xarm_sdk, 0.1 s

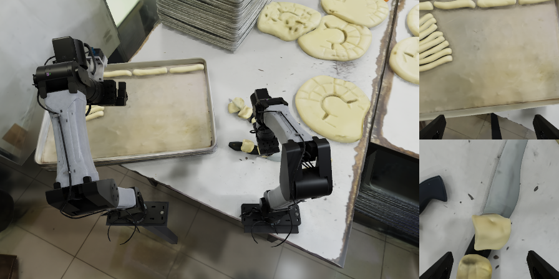R 240 -223 81, 3 -18 -98, -99 -16 -1, 80. L 274 274 316, 47 0 -88, 1 -100 1, 94. Camera -174 -36 925, 46 2 -89, 1 -100 -1
right.set_servo_cartesian([239.6, -223.5, 81.3, -179.7, -10.4, -81.1])
right.set_gripper_position(717)
left.set_servo_cartesian([273.9, 273.8, 315.9, 179.4, -27.8, 0.7])
left.set_gripper_position(848)

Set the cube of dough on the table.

right.set_servo_cartesian([237.5, -223.3, 81.1, -180.5, -10.2, -81.2])
right.set_gripper_position(716)
left.set_servo_cartesian([273.9, 273.7, 316.0, 179.4, -27.8, 0.7])
left.set_gripper_position(850)
